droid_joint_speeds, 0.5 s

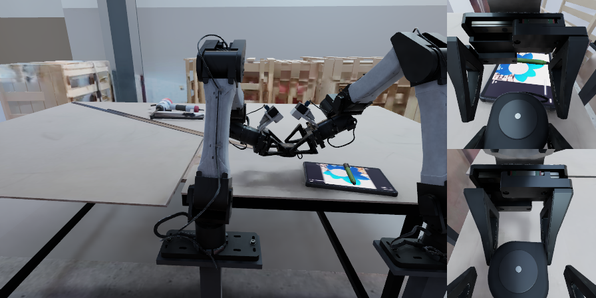R joints 14 111 72 -28 -58 -64, 361 4 105, 0 87 -49, 100 0 0, 91. L joints -6 115 69 -29 69 74, 360 32 96, -1 -94 -35, -100 1 0, 59. Camera -426 180 391, 93 5 -36, 6 -100 0

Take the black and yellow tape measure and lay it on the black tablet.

[-0.27, 0.03, 0.17, -0.61, 0.04, -0.50, 0.03, 0.00, 0.00, -0.01, 0.01, 0.00, -0.01, 0.81]
